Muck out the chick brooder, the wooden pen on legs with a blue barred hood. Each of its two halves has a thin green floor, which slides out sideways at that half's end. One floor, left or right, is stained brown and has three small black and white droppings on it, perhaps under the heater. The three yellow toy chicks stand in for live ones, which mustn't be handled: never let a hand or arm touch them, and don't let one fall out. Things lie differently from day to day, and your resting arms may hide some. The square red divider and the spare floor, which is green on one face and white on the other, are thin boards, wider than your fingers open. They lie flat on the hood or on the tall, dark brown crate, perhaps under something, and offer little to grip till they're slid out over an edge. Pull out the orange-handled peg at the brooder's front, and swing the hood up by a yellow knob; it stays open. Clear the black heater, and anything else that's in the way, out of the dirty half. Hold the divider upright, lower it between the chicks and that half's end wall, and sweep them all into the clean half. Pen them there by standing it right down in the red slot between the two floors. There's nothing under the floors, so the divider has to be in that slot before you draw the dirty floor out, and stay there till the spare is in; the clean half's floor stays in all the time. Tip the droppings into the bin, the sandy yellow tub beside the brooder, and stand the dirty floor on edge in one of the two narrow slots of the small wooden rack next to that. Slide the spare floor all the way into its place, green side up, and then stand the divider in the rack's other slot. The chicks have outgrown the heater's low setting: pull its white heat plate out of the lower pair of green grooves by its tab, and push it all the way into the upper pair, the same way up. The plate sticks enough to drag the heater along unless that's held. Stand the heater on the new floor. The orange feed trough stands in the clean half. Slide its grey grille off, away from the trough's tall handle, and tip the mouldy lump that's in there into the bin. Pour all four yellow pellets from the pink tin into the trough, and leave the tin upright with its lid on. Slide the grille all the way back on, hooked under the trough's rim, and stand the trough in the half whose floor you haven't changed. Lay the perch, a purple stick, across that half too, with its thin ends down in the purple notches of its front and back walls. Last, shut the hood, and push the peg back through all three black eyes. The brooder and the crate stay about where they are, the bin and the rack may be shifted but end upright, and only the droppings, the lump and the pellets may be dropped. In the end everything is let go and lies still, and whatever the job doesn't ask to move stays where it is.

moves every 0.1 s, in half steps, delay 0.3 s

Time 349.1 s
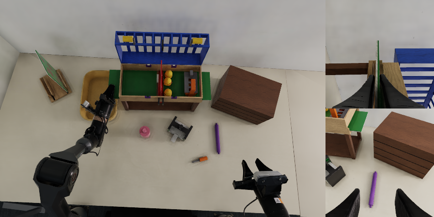C574 R581683257490558581599502511040 L458710335526500597502400500004

L512506503
L512506503
L512506503
L512506503
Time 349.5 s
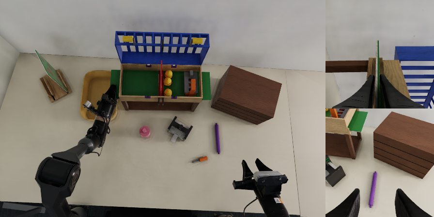C574 R581683257490558581599502511040 L459710335526500597502400500004

L512506503
L510506501
L510504501
L510504499
L508504500
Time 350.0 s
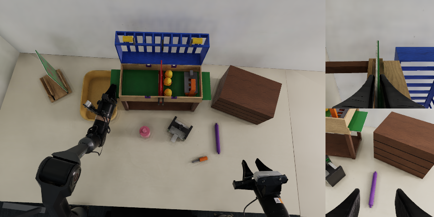C574 R581683257490558581599502511040 L459710335525500597501400500004

L508504500
L506504498
L506502498
L506502498
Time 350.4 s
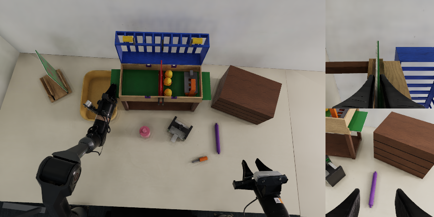C574 R581683257490558581599502511040 L459710336525500597501400500004

L506502498
L506502498
L504502498
L504502498
L504502498
L504502498
L504502498
L504502498
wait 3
L500500500
L496500500500502498496
L496500498
L496500498
L496500500
L496500500
L496500500498502498524
L496500500500500498524
L494498500500500496517
L476492505502492494500
L478490505502494494500
L478492505502494496500
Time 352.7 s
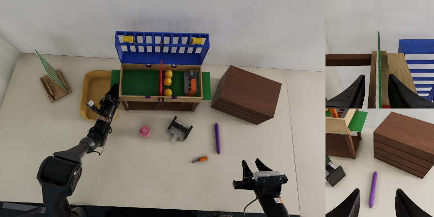C574 R581683257490558581599502511040 L462711335529502596503400501025

L480492505502494496500
L454492503502494496500
L428494502
L424496502
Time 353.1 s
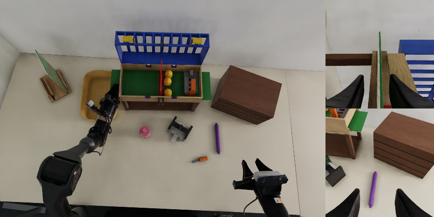C574 R581683257490558581599502511040 L462711335529502596502400501027

L454496501
L484496499
L500456470504506500500
L503416444508508498500
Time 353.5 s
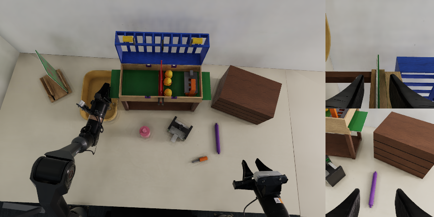C574 R581683257490558581599502511040 L452711336526501597500400501027

L502390420510510497500
L499388410510510499500
L507406399506512502500
L516420393504516504500
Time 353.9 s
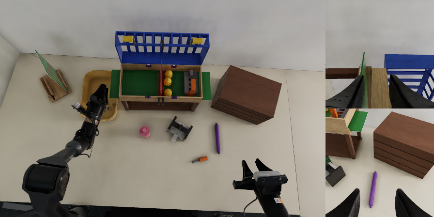C574 R581683257490558581599502511040 L451702330529497596498400497027

L539452408499522510500
L556478429493526514500
L561496447489526515500
L572514460485528519500
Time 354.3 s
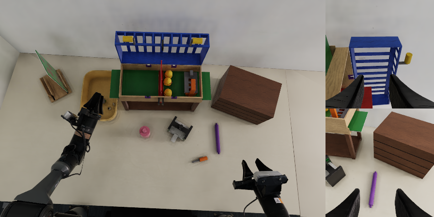C574 R581683257490558581599502511040 L453683314536490593498401490027

L580524470483530525500
L567524480485524523500
L567520488488522529500
L570518492490522535500
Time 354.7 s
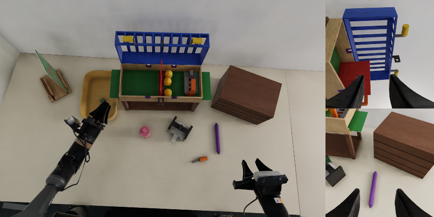C574 R581683257490558581599502511040 L462681305550497587504400494027

L572516498494520544500
L566514502499516548500
L556506507505510550500
L549502511509506552500
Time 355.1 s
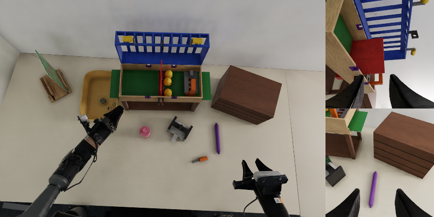C574 R581683257490558581599502511040 L474685302561512578520402499027

L543496514513504553500
L539492514515502555500
L533486512517500555500
L531480510517498553500
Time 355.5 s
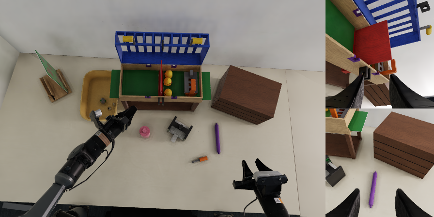C574 R581683257490558581599502511040 L484685302562525574544410494027

L528474506517496553500
L526470503517496553500
L524464497519496553500
L522460491519496555500
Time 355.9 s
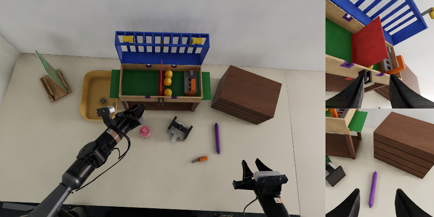C574 R581683257490558581599502511040 L491680304554535576568429485027

L515452487519492553500
L509444487519490553500
L506442498519484549500
L504440508519478549500
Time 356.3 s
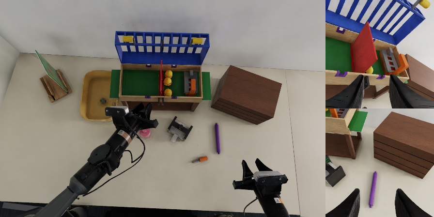C574 R581683257490558581599502511040 L495674302545540580583449479027

L512470537516474543500
L519500559512472539500
L517516559508478530500
L515536559503482524500
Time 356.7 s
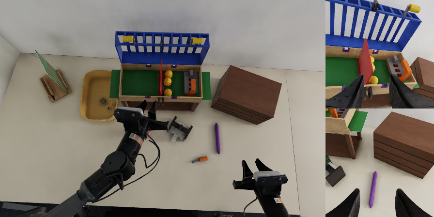C574 R581683257490558581599502511040 L498663302529540587594473480027

L515544557501484518500
L513548561499486516500
L507540550499488512500
L500536544501488510500
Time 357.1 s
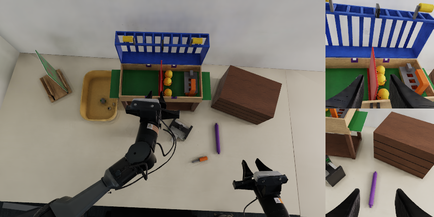C574 R581683257490558581599502511040 L504668312514540591599490489027

L496532538501488510500
L494528534500488508500
L492526530500490508500
L491518527500490506500
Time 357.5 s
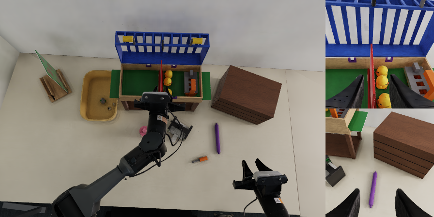C574 R581683257490558581599502511040 L506674319509542590600494492027

L491514523500490506500
L491510519500492504500
L489510517500492504500
L489510517500492504500
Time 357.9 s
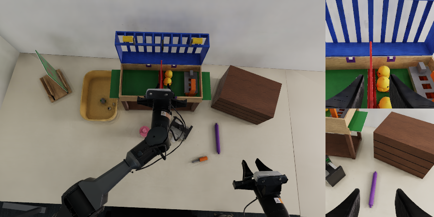C574 R581683257490558581599502511040 L508679323506542590600497494027

L489510517502492504500
L489508513502492504500
L489504511502494504500
L488500507500494502500
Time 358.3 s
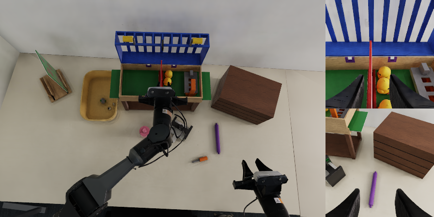C574 R581683257490558581599502511040 L508681325505542590600498496027

L488496507500494502500
L488496505500494502500
L488498505500494502500
L488502503
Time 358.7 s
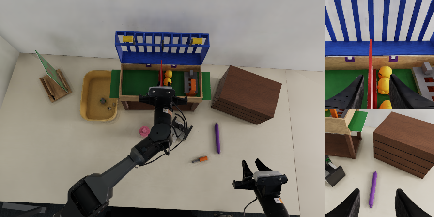C574 R581683257490558581599502511040 L508682326504542591600499496027

L492502502
hold
hold
hold
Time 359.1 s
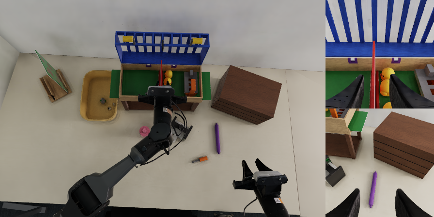C574 R581683257490558581599502511040 L507682326502542591600499498027

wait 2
L500512500
L498524502
L496532502
L496532502498498500500
L502528502
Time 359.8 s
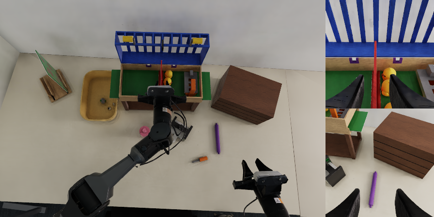C574 R581683257490558581599502511040 L506683327501542591600500499027

L504526500
L504526498
L506526498
L508526500
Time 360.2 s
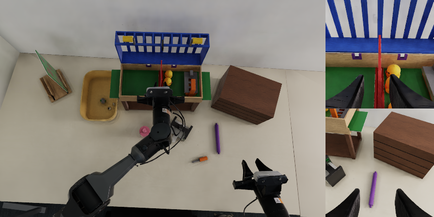C574 R581683257490558581599502511040 L505686327499542591600500501027

L508524500
L508518498
L506512498
L506510498
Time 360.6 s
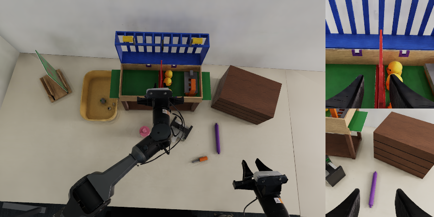C574 R581683257490558581599502511040 L505689327498542591600500502027

L506508498
L506508498
L504508498
L502504498
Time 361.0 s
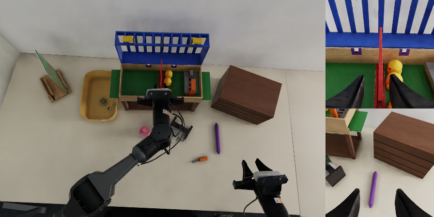C574 R581683257490558581599502511040 L505690327498542591600500502027

hold
hold
hold
hold
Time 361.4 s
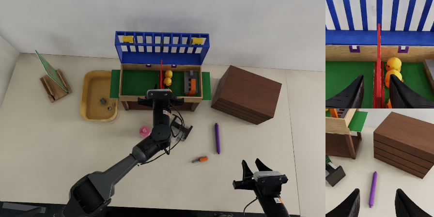C574 R581683257490558581599502511040 L505691327499543590600500501027

L500498500502500500472
L500498500502500500472
L500498500500500500486
hold
hold
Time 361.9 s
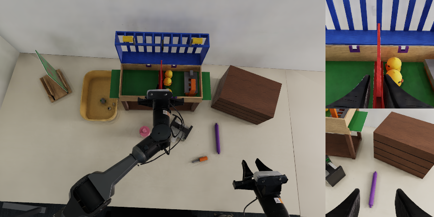C574 R581683257490558581599502511040 L506691327500542591600500500008

hold
L500472498
L498448498
L492426498
L486414499
L478408497502500498497
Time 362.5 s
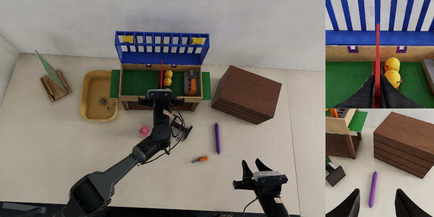C574 R581683257490558581599502511040 L506691327500543590600501500004

L470408498504500496497
L446424497502502496497
L430438494
L430454494498504498497
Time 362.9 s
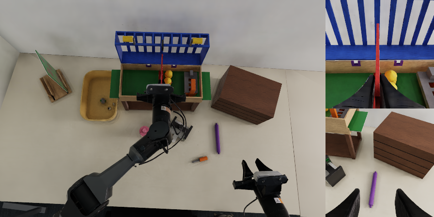C574 R581683257490558581599502511040 L505678327501542591600500499004

L429470490492510498497
L429480484484516497497
L431486482482516495497
L429486480484518493497
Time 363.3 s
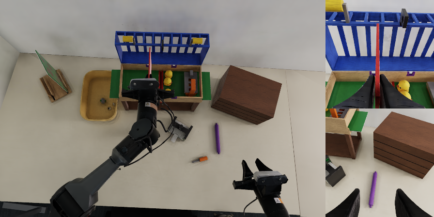C574 R581683257490558581599502511040 L494668326501542591600499499004

L429490478485522491497
L429490478487524491497
L429490480493522486497
L429488480497520484497
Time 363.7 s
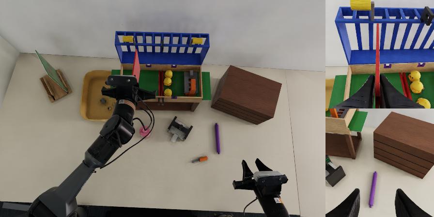C574 R581683257490558581599502511040 L481666323509552585600496492004

L429488482501518484497
L427486484509512483497
L427486486515506483497
L423484488521502481497
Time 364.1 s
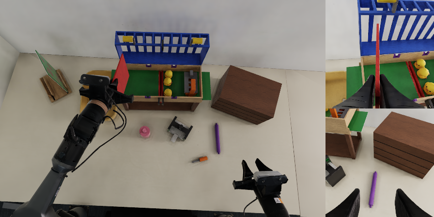C574 R581683257490558581599502511040 L466665320521556580598489482004

L419484490523494485497
L415484493525488487497
L413486493525482489497
L438486495520486493497
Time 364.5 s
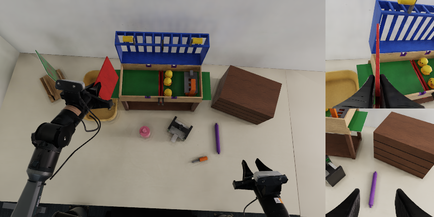C574 R581683257490558581599502511040 L453665317529550582596482478004

L436486493516482495497
L427490490514476497497
L415492485516472497497
L431492490514476497497
